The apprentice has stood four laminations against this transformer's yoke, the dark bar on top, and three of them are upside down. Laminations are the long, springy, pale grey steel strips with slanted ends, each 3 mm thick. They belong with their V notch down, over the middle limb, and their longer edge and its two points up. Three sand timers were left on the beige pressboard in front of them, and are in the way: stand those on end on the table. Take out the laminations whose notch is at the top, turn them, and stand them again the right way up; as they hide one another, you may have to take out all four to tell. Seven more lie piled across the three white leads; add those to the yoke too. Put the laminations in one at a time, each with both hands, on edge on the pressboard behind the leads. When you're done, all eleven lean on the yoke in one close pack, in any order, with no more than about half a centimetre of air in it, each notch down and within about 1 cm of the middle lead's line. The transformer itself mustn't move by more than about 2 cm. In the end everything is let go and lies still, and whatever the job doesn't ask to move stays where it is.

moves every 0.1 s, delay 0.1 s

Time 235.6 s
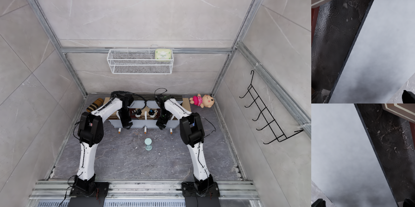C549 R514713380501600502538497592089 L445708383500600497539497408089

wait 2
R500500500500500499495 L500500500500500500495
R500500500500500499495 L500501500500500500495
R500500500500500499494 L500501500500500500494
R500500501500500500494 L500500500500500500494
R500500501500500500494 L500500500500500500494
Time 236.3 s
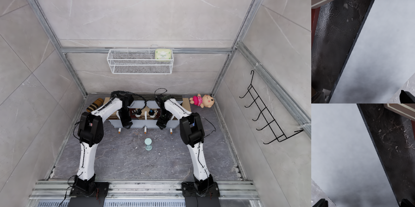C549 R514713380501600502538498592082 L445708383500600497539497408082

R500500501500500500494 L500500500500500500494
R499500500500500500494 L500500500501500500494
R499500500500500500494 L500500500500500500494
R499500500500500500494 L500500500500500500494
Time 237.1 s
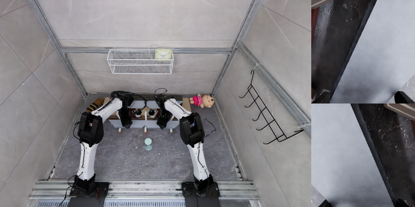C549 R514713380502600502538498592072 L445708383500600497538497408072

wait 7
R500499501 L499499499
R499498501
R498488500504500501500 L500488499503499500500
R498477500507500501500 L501477499506499499500
R498462498514501502500 L502462497513499499500
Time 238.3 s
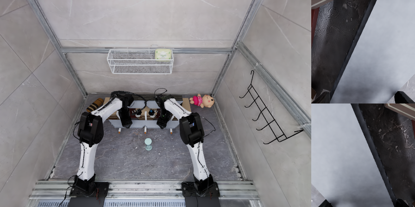C549 R514712380502600501538498593072 L445708383500600498538498408072

R498446497520501502500 L503447496519499499500
R499432500527503503500 L504434499526497498500
R500427506531504503500 L506429506530496498500
R502434512532505503500 L506435512531496497500
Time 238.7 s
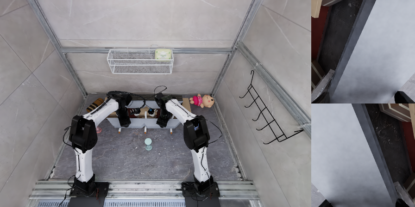C549 R514698378501598519537482591072 L444693380501599515538514409072

R501441516531506504500 L507442517530495497500
R500450522531506505500 L507452523530494496500
R499454527532507506500 L507455528531494495500
R498456533534507507500 L507458533533493494500
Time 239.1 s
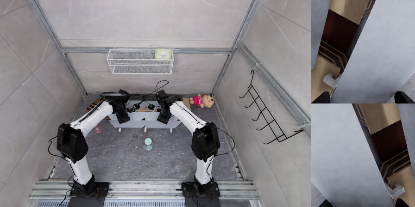C549 R514687382501591542537461584072 L445682383501592538538535415072

R497455538536508508500 L508456538535493492500
R497453540537508510500 L508454541537493491500
R497451541539508511500 L508453543538493490500
R497451541540508513500 L508452542539494489500
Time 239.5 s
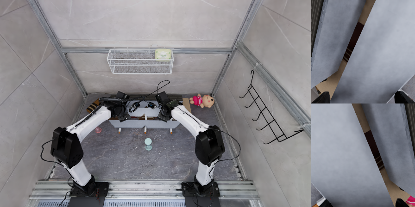C549 R515684390501579562537442573072 L445679389500581558539554425072

R497449541541508514500 L508451542541494488500
R498450540542508515500 L507452541542494487500
R498449539544507516500 L506451541543494486500
R499448537545507517500 L505450540544494486500
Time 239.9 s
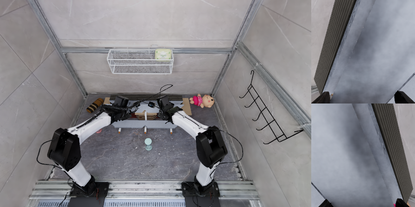C549 R515685399501562579537427557072 L445680397501565576539570440072

R499445536546506517500 L505447539545495485500
R501446535545506515500 L506449537544496486500
R502452533543505515500 L504455536542496486500
R502463526538504513500 L503466529537497488500
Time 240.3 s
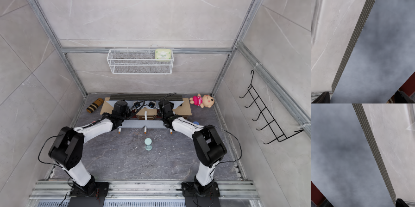C549 R515683407501537593537414534072 L445679404501541591539584462072

R501468518534503511500 L502471522533498490500
R501474510525502509500 L502476515524498492500
R502479506517502507500 L502482510516499494500
R502487502511502507500 L502489506511499494500
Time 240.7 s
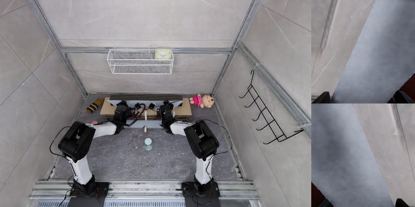C549 R515686412501523597537409521072 L445683408500527596539589475072

R502495500509502506500 L502497504508500495500
R502496499507501506500 L502498503507500495500
R503497499507502506500 L502499503506500495500
R502495499507501505500 L502498503506499495500
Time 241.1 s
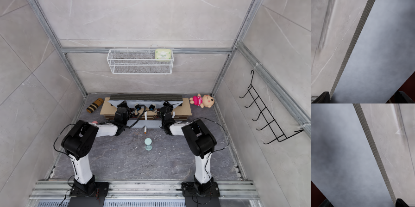C549 R515691412501523597536409521072 L445687408501527596539589475072

R502495499506501505500 L502498504506499496500
R502494499506501505500 L502497503506499496500
R502491502506501505500 L501494505506499496500
R502490504506501504500 L501492507505500496500
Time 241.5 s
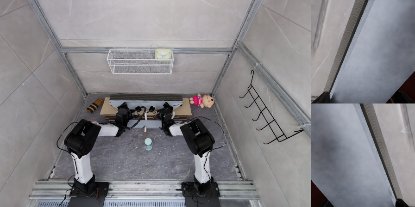C549 R515694412501523597536409521071 L445691408501527596538589475071

R502490505506502504500 L502492509505500497500
R503492506505502504500 L502494510504500498500
R503495507504501503500 L501496511504500499500
R503495506503501503500 L502496509503500499500
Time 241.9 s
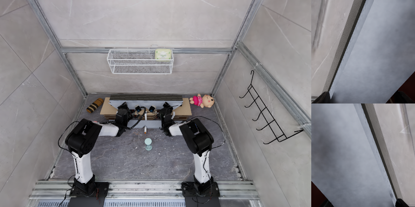C549 R515694413501522598536409520071 L445691409501526596538589475071

R503495505503501503500 L502496507503500498500
R503495503503501503500 L502496506503500498500
R503495503503501503500 L501496506503500498500
R503495502503501503500 L502496505
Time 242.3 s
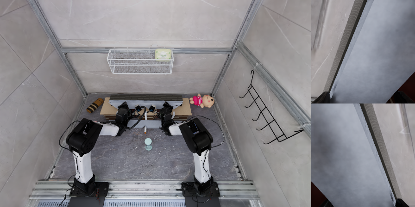C549 R515694413501521598535409519071 L445691410501526597538589476071

R503495502502501503500 L502496505
R502495502502501503500 L502496504
R502495501502501503500 L501496503
R502495501502501503500 L501496502
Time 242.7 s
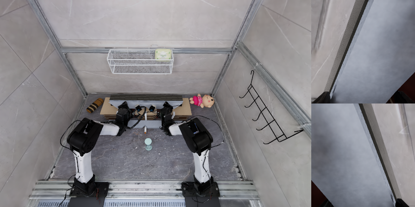C549 R515694414501521598536409519071 L446691410501525597538589477071

R502496501502501503500 L501496502
R502496501502501503500 L501496502
R501496500502501502500 L501496501
R501496500 L500497501
R500496500 L500497500
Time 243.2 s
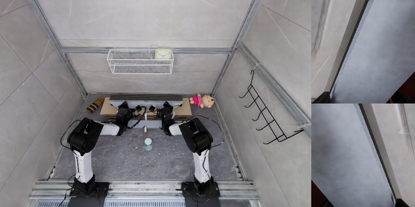C549 R515694414501520598536409519071 L446691411501525597538590477071

R500496500 L500497500
R500496500 L500497500
R500496500 L500497500
R500496500 L500497500
R500496500 L500497500
R500496500 L500497500
R500497500 L500497500
R500497500 L500497500
R500497500 L500497500
R500497500 L500498500
R500497500 L500498500
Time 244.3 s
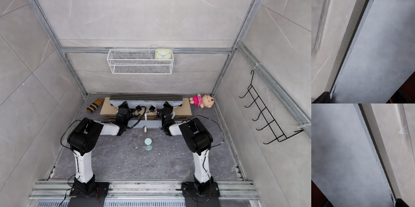C549 R516694414501520598536409518071 L446691411501524597538590477071

R500497500 L500498500
R500497500501501502519 L500498500500499499519
R500497500500500501519 L499498500500499500519
R499500500499498492511 L499500500500501508511
R499505498497496482500 L499504498498503518500
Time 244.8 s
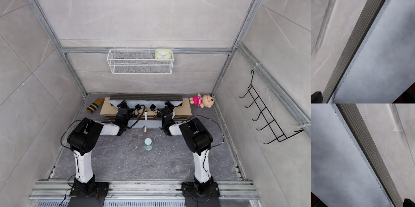C549 R516692414502517599544411514089 L446689411502522598545587480089

R498505496497495479500 L499505496498503520500
R499506494497495478500 L499506493497503521500
R499506490496496481500 L499507490497503518500
R500506487496496483500 L499507486496503516500
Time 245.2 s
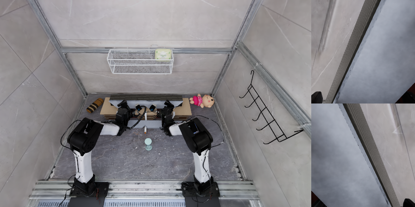C549 R516692414502516599536408515089 L446689411502522598537591479089

R501505485494496482500 L497506483494502516500
R501502483493496481500 L496502482493502516500
R501500481486496482500 L495498479487502516500
R503503478478497482500 L495501476480501516500
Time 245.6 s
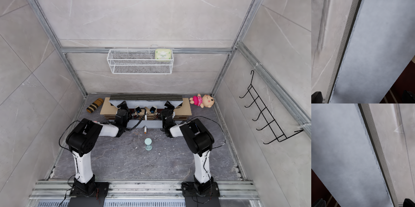C549 R517691411502518598531407517089 L445689408501525597532592476089

R503509474471498484500 L495506473473500514500
R503513473467499486500 L496511471469500512500
R502516471465499489500 L496514470467499509500
R503520467463499490500 L495517466465499508500
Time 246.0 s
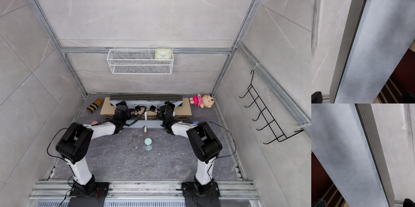C549 R518688407505537593530411534089 L444686404498543590531586460089

R504522463462498491500 L496519463464500507500
R503521460462497493500 L496519460463501507500
R502519458462497494500 L496517457463502506500
R502516456461497495500 L496515456463502505500
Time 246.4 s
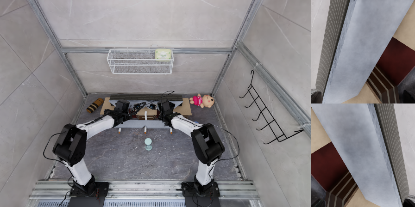C549 R518690401507560580534424555089 L444686400496565576535572440089

R502515455461496495500 L495515454463502505500
R504519453460496495500 L494518454462502505500
R505527451459495494500 L494524453461503505500
R506530450459494494500 L493527452462504505500
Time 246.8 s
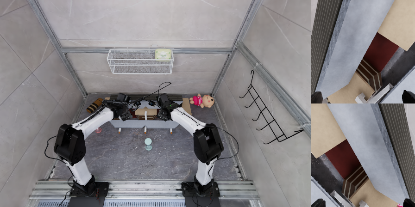C549 R515688395505577564540440569089 L446683395498581559540554426089

R508526454464494494500 L491525455467504506500
R507520458468494495500 L491520459470504505500
R505516460471493496500 L493516463473505504500
R504514462473493497500 L494513466475505504500
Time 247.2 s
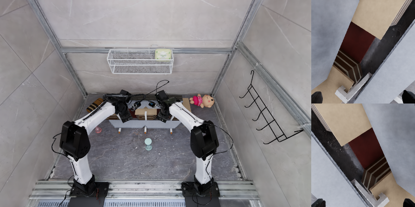C549 R515691390504589546543457579089 L446686390499592540543537417089

R502513465474492498500 L496512468476506503500
R500512467475492498500 L498511470478506502500
R500511470478491498500 L497511472481506502500
R503511471482491497500 L495511473484507504500
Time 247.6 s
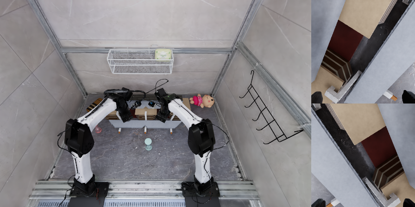C549 R513691387501593536545468583089 L447687387502596529545525414089

R506510472484491496500 L493510475486507505500
R507509474486491495500 L493508478488507505500
R506508476487491495500 L493508480489507505500
R506507477488491495500 L493508481490507505500
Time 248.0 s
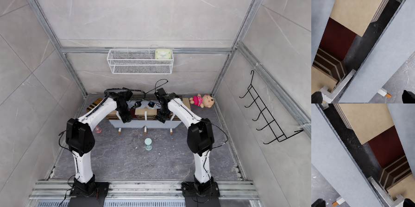C549 R513692385500595532545471584089 L447687386503597526545522413089

R506507479489492495500 L493507483491507505500
R506506482491493495500 L494505486493506504500
R506504486493494496500 L495503489495505503500
R505503489494496497500 L497501493497503502500
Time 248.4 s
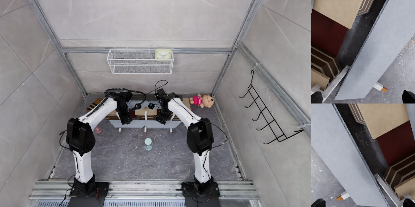C549 R514693382501597525540476589089 L446689382500598519540517410089

R503501493496498498500 L499500497
R502500497
hold
hold
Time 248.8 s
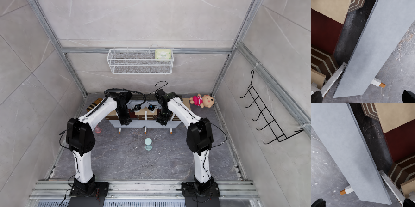C549 R515694379502598522537479590089 L445689381500598517538516409089

hold
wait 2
R499515501497500500500 L500515501496500500500
R498528501493500500500 L499528502493500500500
R498528501493500500500 L499528501493500500500
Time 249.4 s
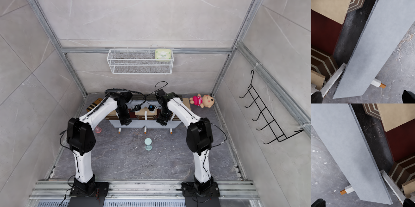C549 R515696379502598519538481591089 L446692382499599514538514409089

R498529501493500501500 L498528501493500499500
R498522501494500502500 L499523500494500499500
R498520501495500502500 L500522500493500499500
R498516500496499501500 L500518499494500499500
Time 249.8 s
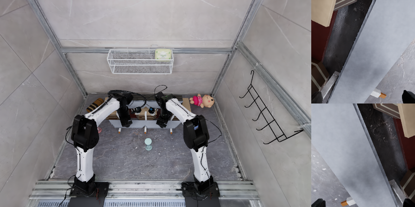C549 R515704379503599512538488592089 L445699382499600508539508408089

R497513501496499501500 L500514500495500499500
R497510501497499501500 L500509500497501499500
R497510501497499501500 L500508500497501499500
R499510499497499501500 L499510499496501499500
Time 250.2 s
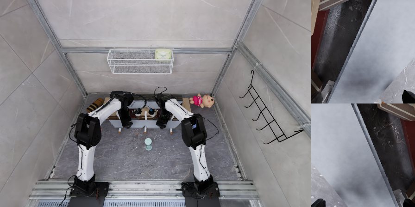C549 R515709380503600507539492592089 L445704383499600503539503408089

R498509499497499501500 L500510499496500499500
R498509500496499501500 L500510498495500500500
R498509500496499501500 L500509497495500500500
R499507499497499501500 L500507496496500500500
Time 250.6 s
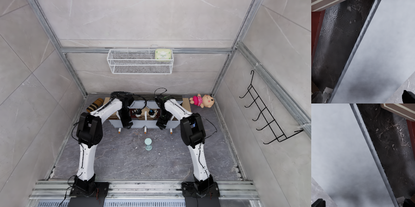C549 R514712380502600505539495592089 L445707384500600501539501408089

R500504496497499500500 L499504495497500500500
R500501496 L498502495
R500501496 L498501495
R500501496 L498501495
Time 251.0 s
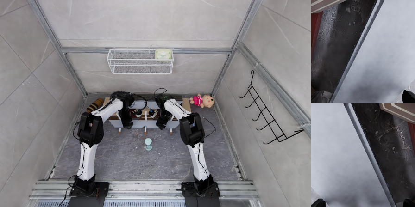C549 R514713381502600504539496592089 L445708384499600500539500408089

R500502496 L498501495
R500501496 L498501495
R500501497 L499501496
R500501498 L499501497
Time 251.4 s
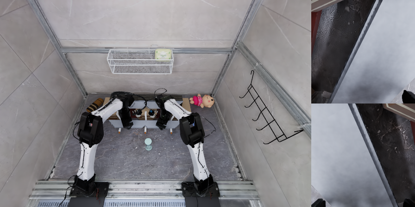C549 R514713380502600503538497592089 L445708383500600499539499408089

L499501497
L499501498
hold
hold
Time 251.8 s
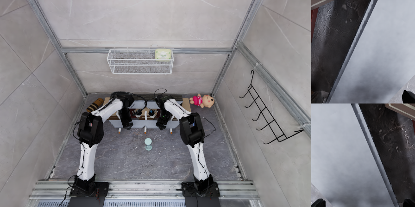C549 R514713380502600502538497593089 L445709383500600498539498408089

hold
hold
R500501500500500500495 L500500500500500500495
R500501500500500500495 L500499501500500499495
R500501499500500500494 L500499501500500499494
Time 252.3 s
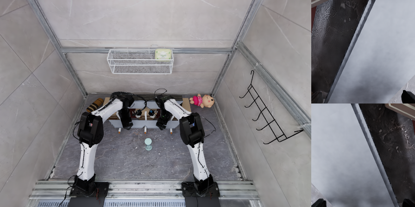C549 R514713380502600502538497593086 L445709382500600498539498408086

R500500500500500500494 L500499501500500500494
R500500500500500500494 L501499500500500500494
R500500500500500500494 L501499500500501500494
R500500499500500500494 L501499500500500500494
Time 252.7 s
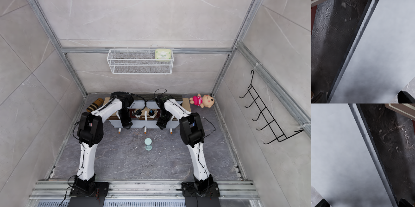C549 R514713380502600502538497593077 L445709382500600497539498408077

R500500499500500500494 L501499500500500500494
R500500500500500500494 L501499500500500500494
R500500499500500500494 L501499500500500500494
R500500499500500500495 L501499500500500500495
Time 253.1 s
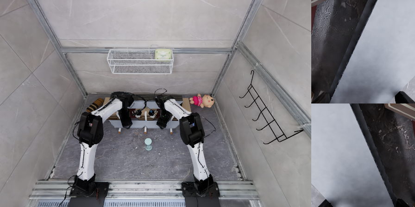C549 R514713380502600502538497593072 L445709382500600497539498408072

R500500499500500500495 L501499500500500500495
R501500499500501500507 L501499501500500500507
R501500500
hold
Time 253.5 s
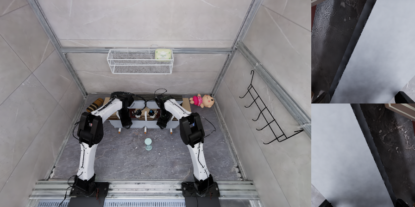C549 R514713380502600502537497593072 L445708382500600497539497408072

hold
L500502501
L500502501
L500502501
L501502501
R500499499 L501501501
R500498499 L501499501
R499487499503501501500 L501487501505500499500
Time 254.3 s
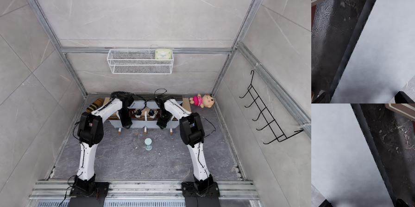C549 R514713380502600503537497593072 L445708382500600497538497408072

R498476498507501501500 L502476500508500499500
R499460497513501501500 L502460499514499499500
R498444498519501502500 L503444497521498498500
R497431505526502502500 L502431503528496498500
